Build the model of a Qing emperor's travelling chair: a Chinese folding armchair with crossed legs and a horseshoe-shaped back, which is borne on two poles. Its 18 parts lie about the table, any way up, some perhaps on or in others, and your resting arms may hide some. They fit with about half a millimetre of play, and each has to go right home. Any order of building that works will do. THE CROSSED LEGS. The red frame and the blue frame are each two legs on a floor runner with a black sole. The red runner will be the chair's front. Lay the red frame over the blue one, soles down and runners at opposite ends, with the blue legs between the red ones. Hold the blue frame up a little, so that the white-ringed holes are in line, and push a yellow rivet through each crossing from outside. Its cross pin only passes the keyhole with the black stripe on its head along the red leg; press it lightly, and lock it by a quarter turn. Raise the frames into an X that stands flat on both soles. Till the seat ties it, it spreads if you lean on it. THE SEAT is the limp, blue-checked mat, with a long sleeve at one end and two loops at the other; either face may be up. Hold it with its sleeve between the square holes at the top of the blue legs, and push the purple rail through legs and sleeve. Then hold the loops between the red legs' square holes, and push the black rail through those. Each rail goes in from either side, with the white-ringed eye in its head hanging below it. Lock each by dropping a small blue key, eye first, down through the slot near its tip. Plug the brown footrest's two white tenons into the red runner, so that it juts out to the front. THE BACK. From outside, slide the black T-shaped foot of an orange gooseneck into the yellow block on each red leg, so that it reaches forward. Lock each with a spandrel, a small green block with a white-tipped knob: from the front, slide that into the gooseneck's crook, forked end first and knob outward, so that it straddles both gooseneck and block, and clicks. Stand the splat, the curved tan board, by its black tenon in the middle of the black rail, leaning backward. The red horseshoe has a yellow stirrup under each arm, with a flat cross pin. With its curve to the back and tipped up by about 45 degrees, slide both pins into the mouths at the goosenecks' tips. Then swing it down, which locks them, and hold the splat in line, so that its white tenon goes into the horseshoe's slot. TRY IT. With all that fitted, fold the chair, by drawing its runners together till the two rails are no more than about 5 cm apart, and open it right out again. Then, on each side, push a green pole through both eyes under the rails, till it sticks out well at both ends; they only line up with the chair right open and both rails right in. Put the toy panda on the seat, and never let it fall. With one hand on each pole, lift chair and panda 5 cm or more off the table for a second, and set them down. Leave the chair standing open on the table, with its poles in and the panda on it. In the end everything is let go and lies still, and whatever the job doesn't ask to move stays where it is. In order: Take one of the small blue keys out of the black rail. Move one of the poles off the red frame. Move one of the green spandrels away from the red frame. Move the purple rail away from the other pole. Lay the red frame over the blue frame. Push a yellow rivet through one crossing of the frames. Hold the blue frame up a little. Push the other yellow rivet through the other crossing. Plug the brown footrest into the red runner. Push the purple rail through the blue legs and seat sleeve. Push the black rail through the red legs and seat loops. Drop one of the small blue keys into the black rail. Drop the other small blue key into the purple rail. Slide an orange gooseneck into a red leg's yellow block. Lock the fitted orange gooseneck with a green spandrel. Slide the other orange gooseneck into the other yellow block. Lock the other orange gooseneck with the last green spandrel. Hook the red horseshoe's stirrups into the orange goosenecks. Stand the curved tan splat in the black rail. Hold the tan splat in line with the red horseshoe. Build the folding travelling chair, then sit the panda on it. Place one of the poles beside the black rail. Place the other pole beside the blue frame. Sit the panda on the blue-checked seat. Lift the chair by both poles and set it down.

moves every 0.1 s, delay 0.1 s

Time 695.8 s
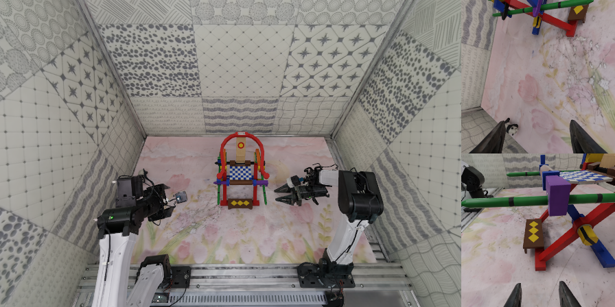C551 R551695351402522498499504600038 L445662332528574561528555421068

L476520517495484488500
L476519523496484489500
L484512519499488491500
L483511521500487492500
